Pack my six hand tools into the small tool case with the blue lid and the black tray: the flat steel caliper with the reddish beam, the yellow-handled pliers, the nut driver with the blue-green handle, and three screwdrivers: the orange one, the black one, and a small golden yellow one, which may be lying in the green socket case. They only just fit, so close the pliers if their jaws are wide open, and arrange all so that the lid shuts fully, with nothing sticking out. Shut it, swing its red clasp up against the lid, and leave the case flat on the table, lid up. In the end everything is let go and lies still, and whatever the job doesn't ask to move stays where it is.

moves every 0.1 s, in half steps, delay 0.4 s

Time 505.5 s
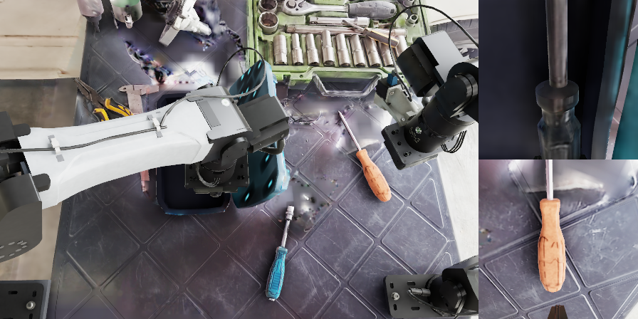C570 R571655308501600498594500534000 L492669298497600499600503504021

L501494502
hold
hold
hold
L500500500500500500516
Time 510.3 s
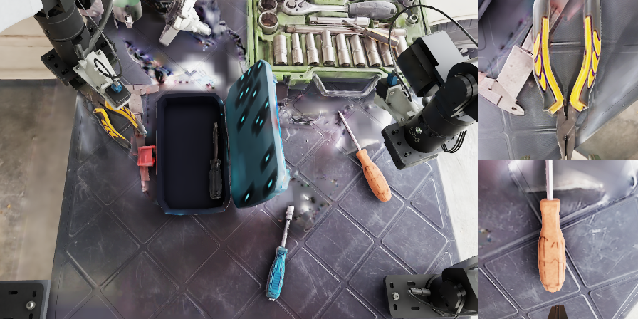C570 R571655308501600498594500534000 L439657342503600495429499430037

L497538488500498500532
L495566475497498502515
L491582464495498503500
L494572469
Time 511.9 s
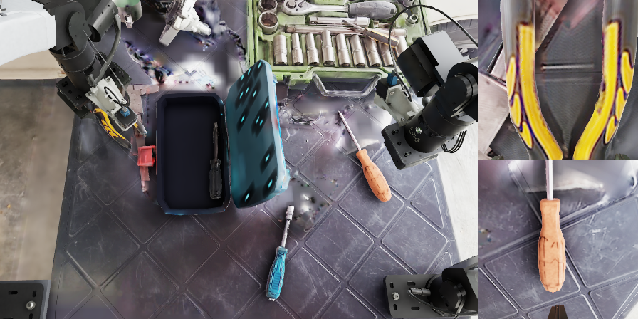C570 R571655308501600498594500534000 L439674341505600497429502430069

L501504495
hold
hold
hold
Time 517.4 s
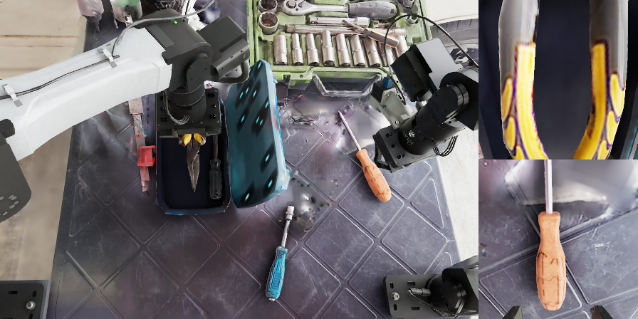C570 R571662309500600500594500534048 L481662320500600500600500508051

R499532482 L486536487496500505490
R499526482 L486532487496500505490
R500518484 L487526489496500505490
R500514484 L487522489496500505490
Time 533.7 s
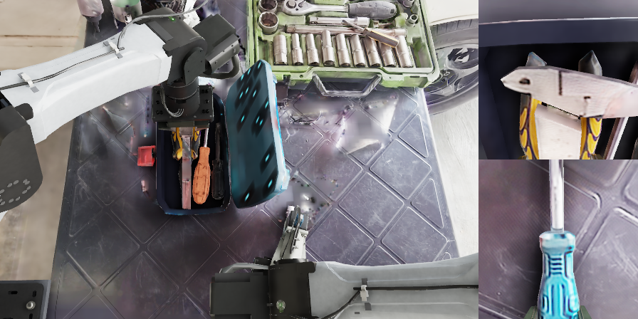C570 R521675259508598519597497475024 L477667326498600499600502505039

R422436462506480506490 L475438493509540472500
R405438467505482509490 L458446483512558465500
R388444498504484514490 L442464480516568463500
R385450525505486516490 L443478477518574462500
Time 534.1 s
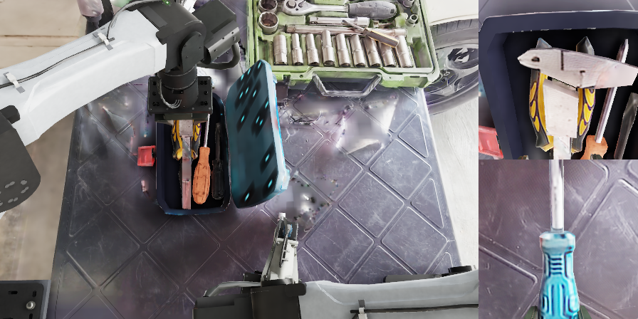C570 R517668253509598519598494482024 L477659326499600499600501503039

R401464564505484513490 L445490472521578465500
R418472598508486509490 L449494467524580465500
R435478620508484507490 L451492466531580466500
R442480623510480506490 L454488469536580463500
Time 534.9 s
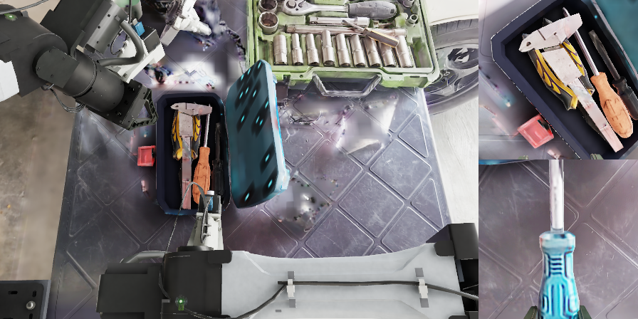C570 R489657263500598519600501494024 L462646321542590511577471443039

R452480613511480503490 L467486466552564466500
R457480601509482504490 L473486469551556468500
R464482574509484504490 L483490475542546473500
R471482554507488505490 L490492478531536478500
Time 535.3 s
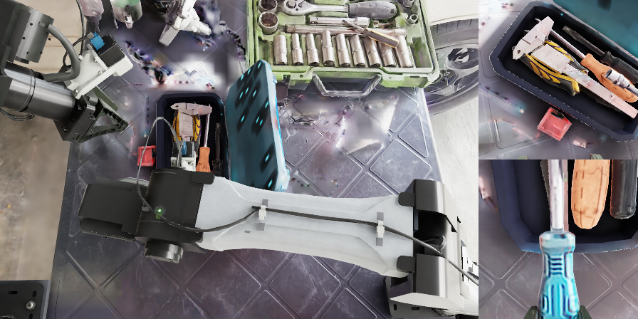C570 R479657283496598521600504501024 L453642318562577515549477416039

R482482529506490503490 L497498483519526485500
R486482515506494503490 L500502488510516490500
R492484509505496504490 L502504492505510493500
R493484508505498504490 L501506495501506495500
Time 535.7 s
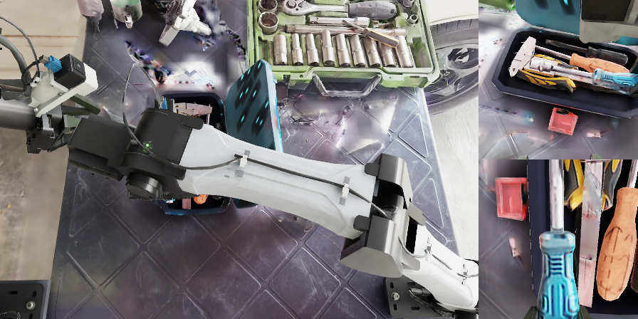C570 R473657298494597522600504507024 L447640315576564515525494403039

R495486507505498504490 L500508496500504496500
R495486507505498504490 L500508496
R495486507 L500508496
R499488505 L501506497
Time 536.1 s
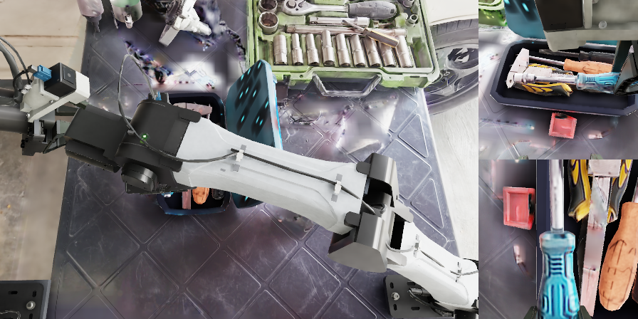C570 R472656300494597523599504510024 L447638314579560514518499402039

R499488505 L500504500
R499488505
R498488504 L501504502
R499488503 L501504502
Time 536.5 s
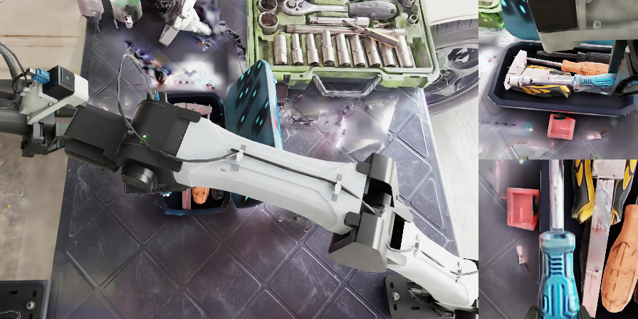C570 R472656300493597523599504511024 L447639314580558513516500401039

R498488501 L500504500
R498488501 L500504500
R498490501 L500504500
R498490501 L500504500
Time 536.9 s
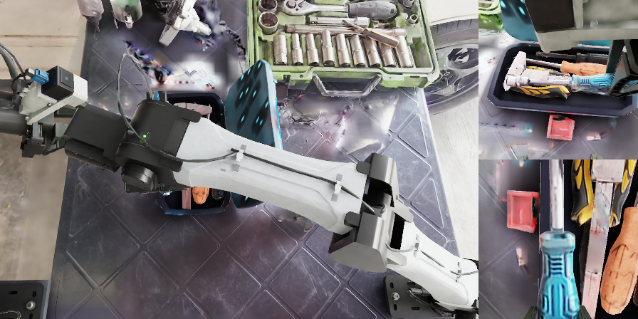C570 R472656301493597524599504511024 L447639313581558513516500401039

R500492500
R500492500
R500492500
R502494499
R502496499
hold
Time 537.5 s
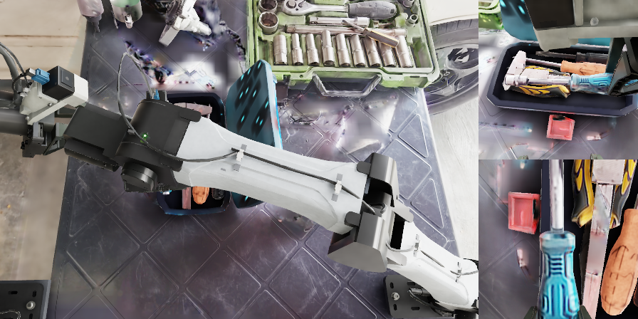C570 R471656301493597524599505511024 L447639314581558512516499401039

hold
hold
R502504499
R502504499
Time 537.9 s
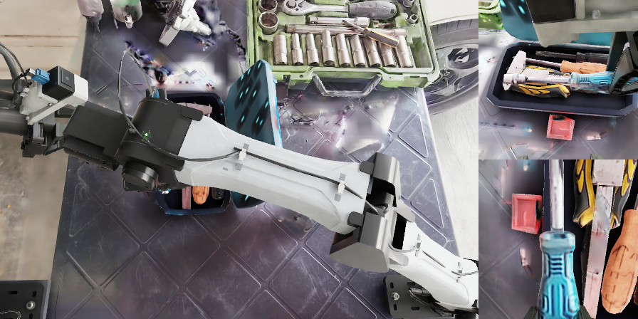C570 R471655301492597525599506511024 L447639314581558512516499401039

R502504499
R502504499
R502504499
R502504499
R501514497497502506490
R502524496493502516490
R509540492486502524490
R515548487482500529490
R515554482483498519490
R515558478484498509490
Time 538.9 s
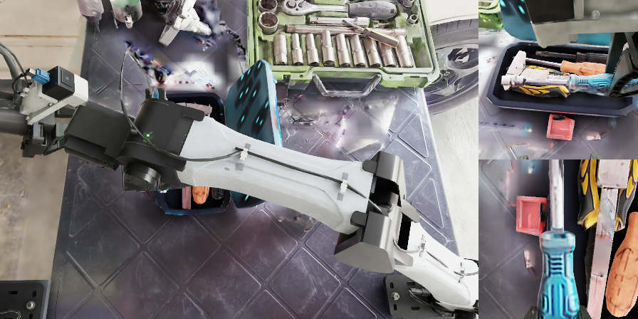C570 R470656301488596525599509511024 L447639314581558512516499401039

R506552478488496503490
R505542481488498500490
R501526486491498501490
R500522488494498501490
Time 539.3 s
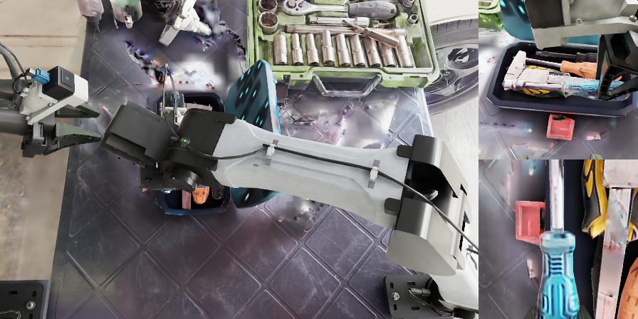C570 R472662303474594523597525509024 L447639314581558512516499401039

R501520490493498500490
R503518489495498499490
R501514490
R501516490
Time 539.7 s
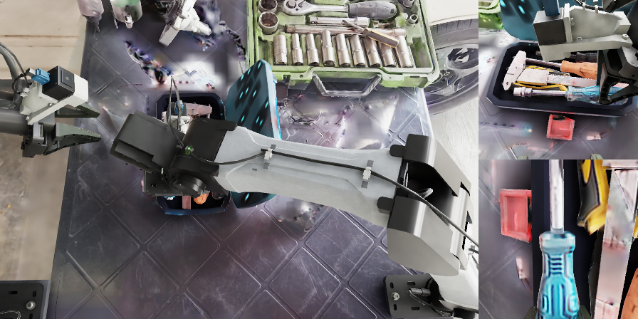C570 R472667301473594520596526509024 L447639314581558512516499401039

R501516490
R501514490
R500512493
R500510496
R500508496
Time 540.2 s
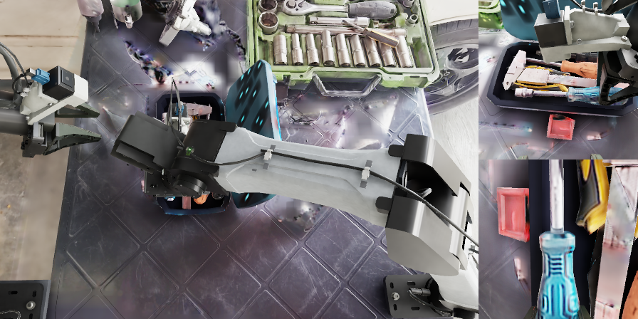C570 R472667301473594519596526509024 L447639314580558512516499401039

R501506497
R501506497
R500504500
R500506500
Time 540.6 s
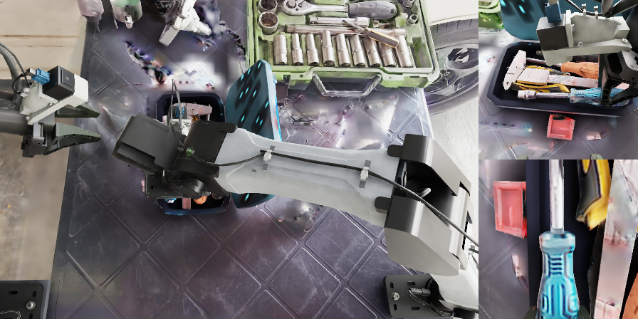C570 R472668300473595518596526509024 L447639314580558512516499401039

R500504500
R500504500
R500504500
R500504500
R500504500
R500504500
hold
hold
R500504500500502500514
R501504502500502500509
R501502502500502500507
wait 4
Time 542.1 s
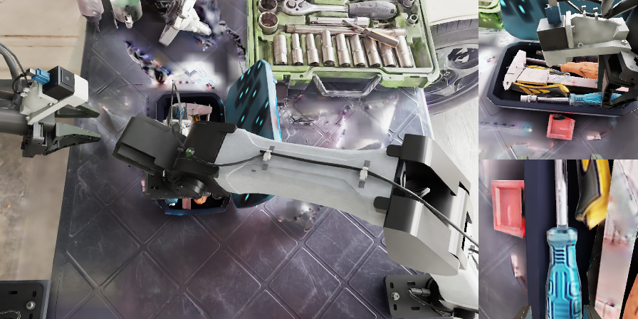C570 R472668300473595518596526509033 L447639314580558512516499401039

R500490500
R500480500
R501454502
R496426505
R496406514504496507500
R503398521505494509500
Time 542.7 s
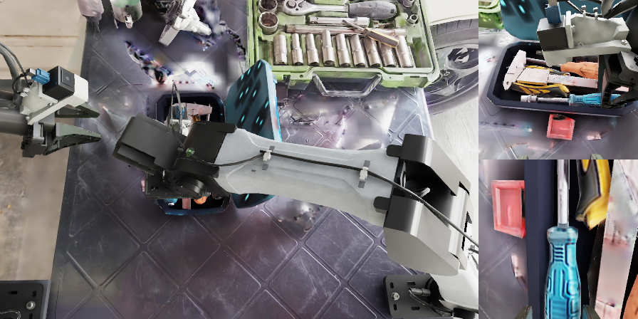C570 R473669300474595517596525508033 L447639314580558512516499401039

R539386544507486505500
R565362569511478507500
R587346586514468508500
R597346589515462510500
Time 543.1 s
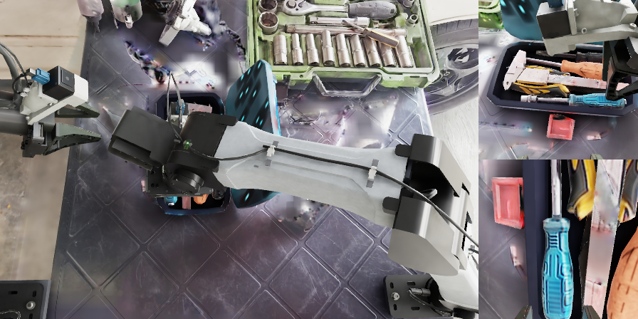C570 R475664300478596516597521508033 L447639314580558512516499401039

R602362585515456505500
R603376579515452503500
R606394580514450501500
R611406584515448503500
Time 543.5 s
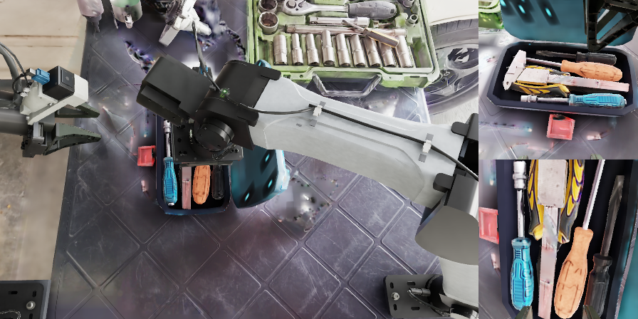C570 R488651311481597516597517515033 L447639314580558512516499401039

R614432587517446502500
R619452586517444502500
R619472579516442500500
R622488575514442496500
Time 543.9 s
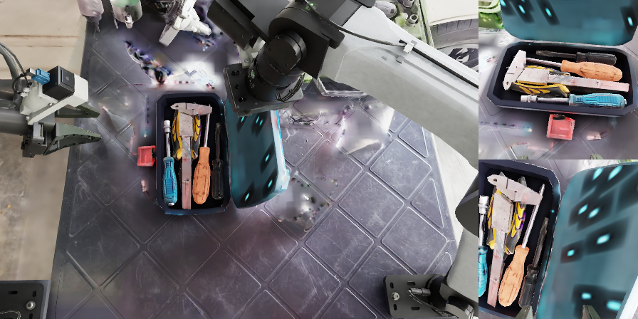C570 R508638326482597515594512530033 L447639314580558512516499401039

R621500574513440495500
R619506575513440495500
R617516578512440493500
R612524586510442494500
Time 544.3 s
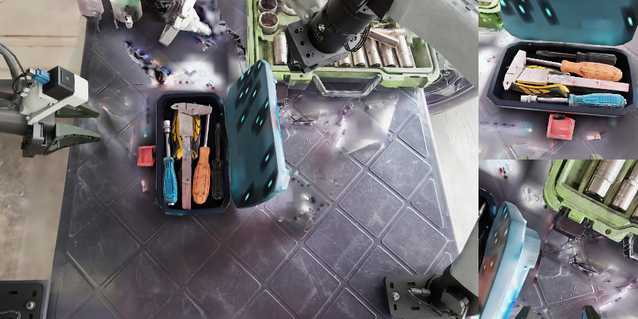C570 R529635344482597517587508548033 L447639314580558512516499401039

R610520591510442494500
R612514590513442495500
R598508582514446496500
R588504572512450497500
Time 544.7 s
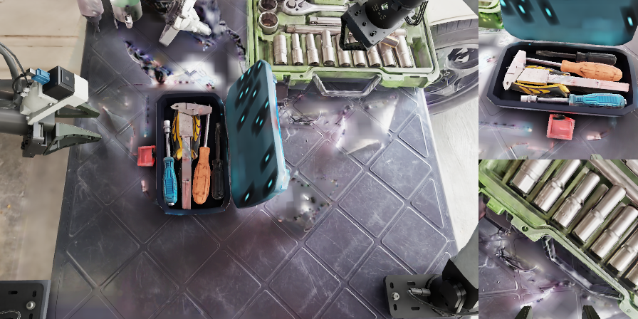C570 R552639358483597517575502566033 L447639314580558512516499401039

R559498554511458498500
R538496543510464501500
R514490524509474504500
R496486514508482507500
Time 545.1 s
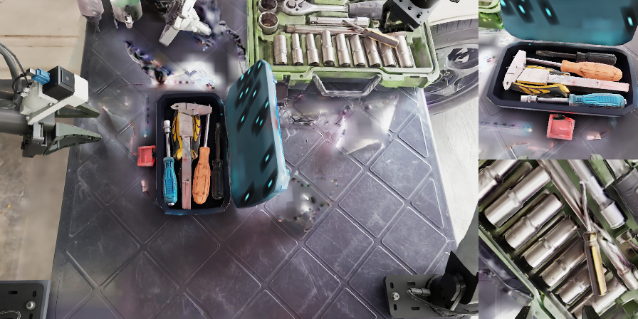C570 R573644372485598515560497580033 L447639314580558512516499401039

R490484506506488506500
R490482503506492506500
R491488501504494507500
R491490501504496507500
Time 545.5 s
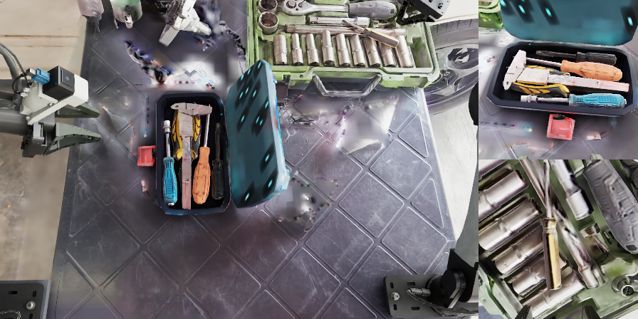C570 R581647378485598515548494588033 L447639314580558512516499401039

R492492498501496506500
R495488496
R498486497
R501486502
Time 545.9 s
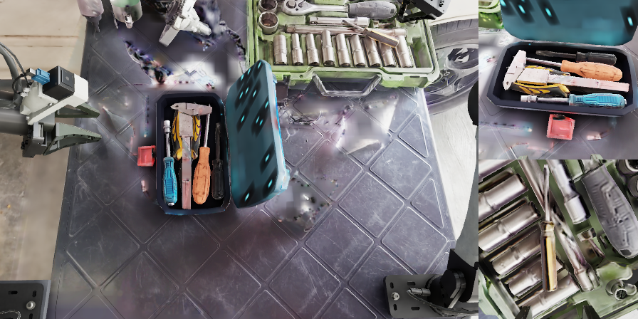C570 R581646379483597516546493588033 L447639314580558512516499401039

R502486503
R502486503
R502486503
R501488502
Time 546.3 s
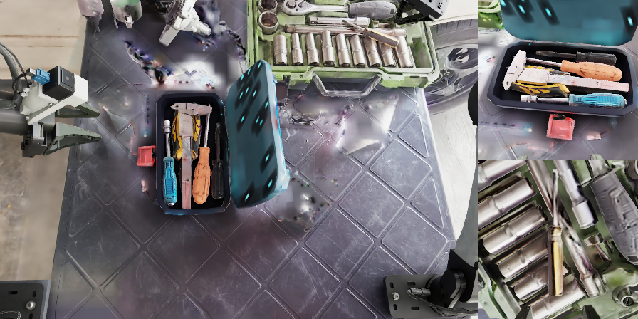C570 R580646379481597515545495589033 L447639314580558512516499401039

R502494499
R502496499
hold
hold
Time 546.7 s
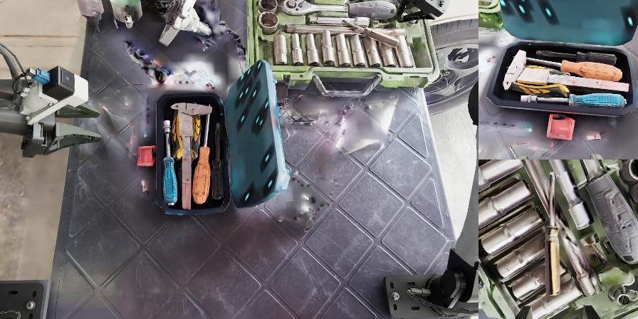C570 R580645379481597516545494589033 L447639314580558512516499401039

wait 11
R500520500495500499505
R501540497489500497505
R498572501486500496500
R497606499479500496500
R495622496476500495500
R492622493476500495500
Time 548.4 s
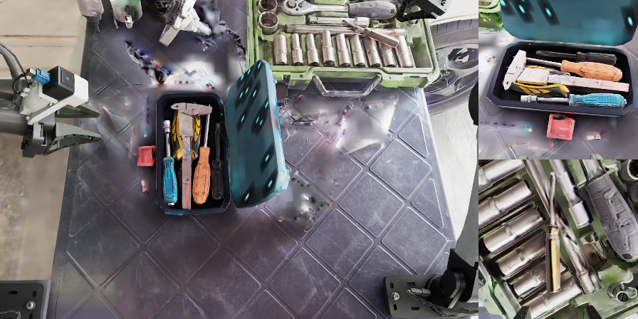C570 R580644379481597517545494589036 L447639314580558512516499401039

R492614491476500495500
R491604489477500497500
R490592490480500498500
R489586488480500498500
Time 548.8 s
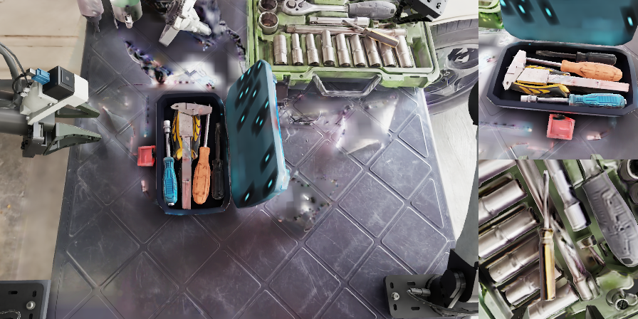C570 R580649380481597516545494589037 L447639314580558512516499401039

R489580488480500498500
R489578488482500497500
R489572488483500498500
R489564488485500497500
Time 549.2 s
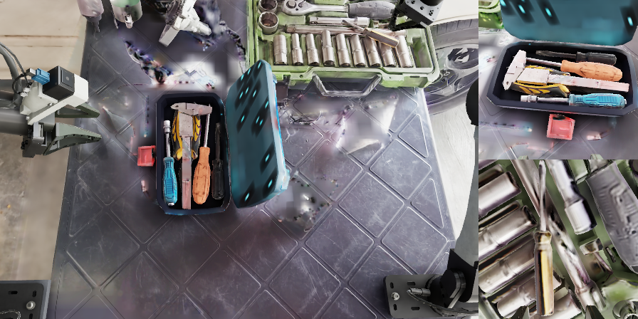C570 R580654381482597514545495589037 L447639314580558512516499401039

R489564488485500497500
R489564488485500497500
R490558487486500499500
R494542490490500499500
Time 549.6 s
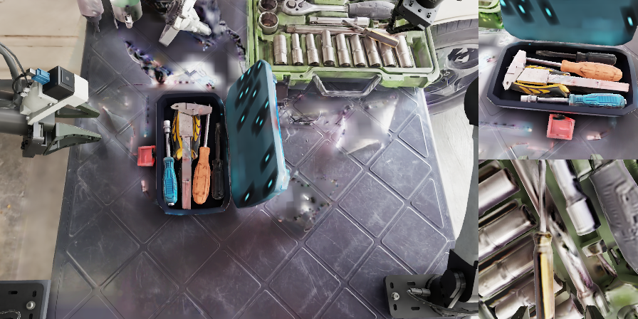C570 R580656381482598513545496589037 L447639314580558512516499401039

R498518497
hold
R498496501
R498496501
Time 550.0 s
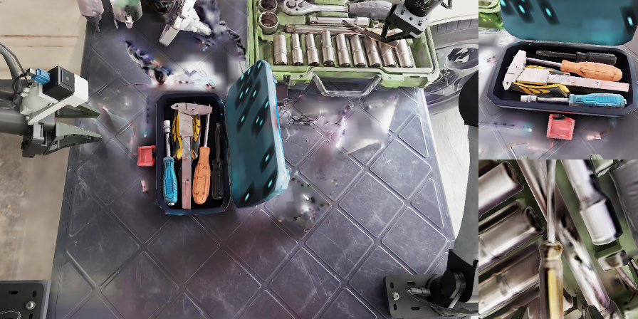C570 R579663379483598507545501589037 L447639314580558512516499401039

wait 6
R500496500
R501496502
R501496502500500500463
R501494502500500500463
R501494502500500500487
R500494504503500501487
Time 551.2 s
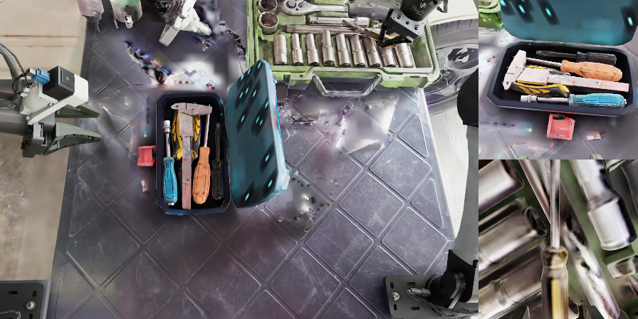C570 R579664379483598506545502589037 L447639314580558512516499401039

R500496504503500501487
R501484502503500501490
R499468503507500500490
R500436504514500501490
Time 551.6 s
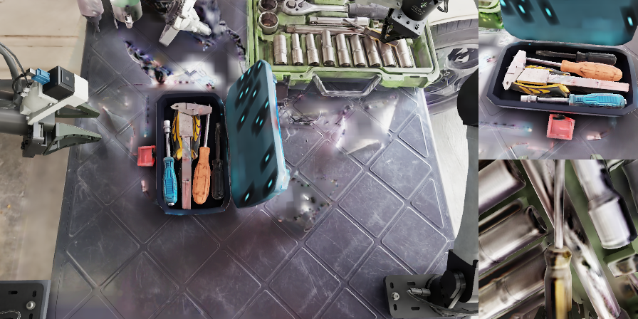C570 R579664379483598506545502589014 L447639314580558512516499401039

R499404503520500502490
R489376497523504503490
R479360491525506504490
R442368471522516506490
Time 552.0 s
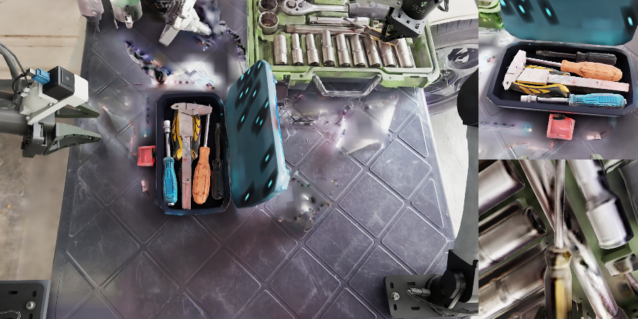C570 R579663379483598506545502589014 L447639314580558512516499401039

R411384450516524507490
R384412426505532509490
R376440417497538511490
R380458416493546511490
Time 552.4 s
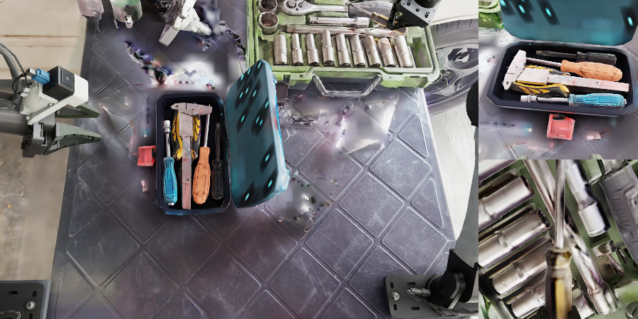C570 R576648378483597516547494588014 L447639314580558512516499401039

R385462416492550509490
R389458419492552509490
R389454419494552510490
R392454417493554511490
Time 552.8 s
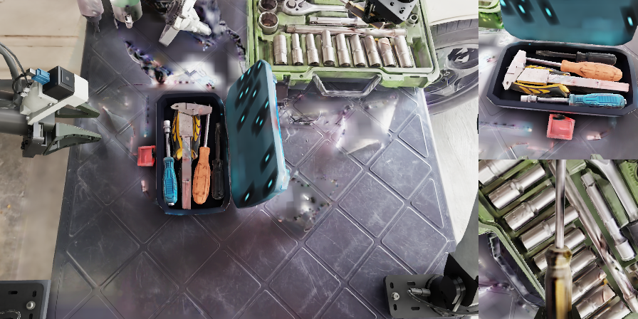C570 R557638368481596519556495583014 L447639314580558512516499401039

R392454417493554511490
R390458420494556510490
R386456430500556512490
R386488434496556509490
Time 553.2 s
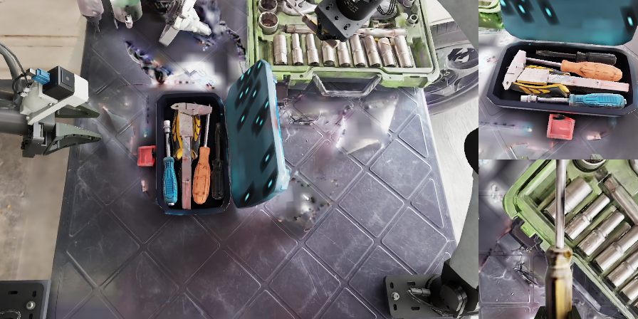C570 R534634354481597517570501571014 L447639314580558512516499401039

R388526438491554508490
R394564441489554504490
R398578443489552502490
R401580444490550503490
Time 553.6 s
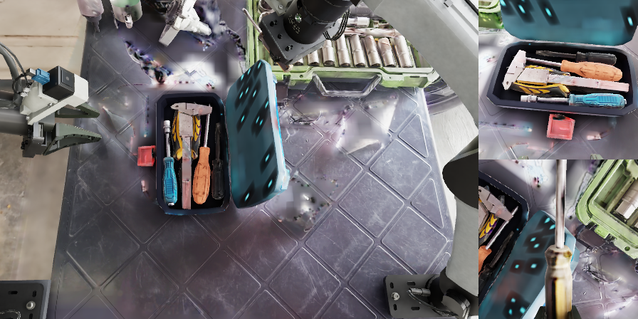C570 R513627339480596518583507556014 L447639314580558512516499401039

R401582444490548503490
R409570453493546504490
R415558461496542505490
R439540478499536503490
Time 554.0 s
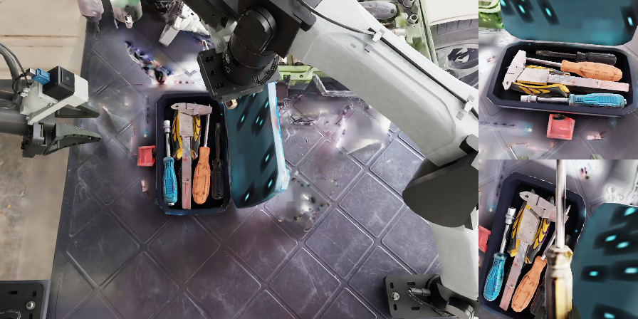C570 R494637326481597515592512537014 L447639314580558512516499401039

R460530486501528502490
R482514501504520502490
R493504508505514501490
R498498513505510501490
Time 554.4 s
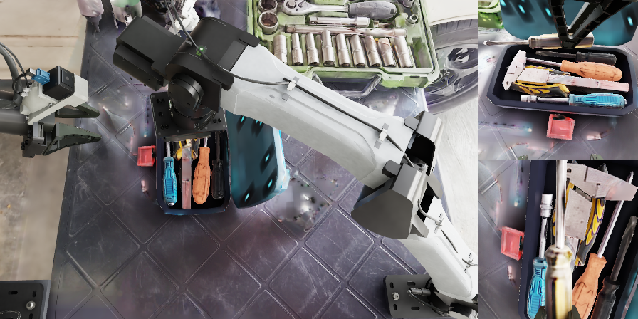C570 R477650315483598513597514518014 L447639314580558512516499401039

R502498511504506500490
R502498511
R500500512
R501500509
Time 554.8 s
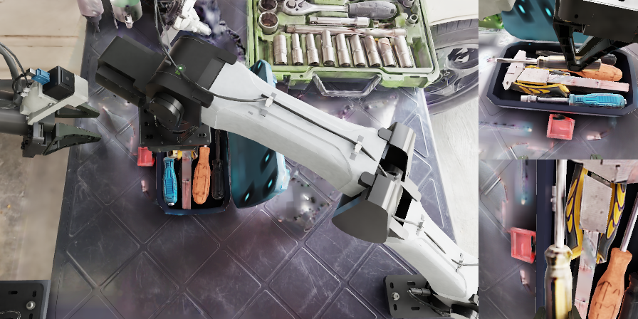C570 R474652313484598513598515511014 L447639314580558512516499401039

R501502506
R502504503
R501504502
R501504502
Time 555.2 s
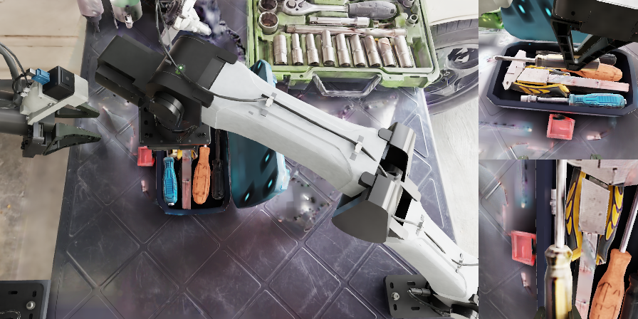C570 R474652314484597515598515510014 L447639314580558512516499401039

hold
hold
hold
hold
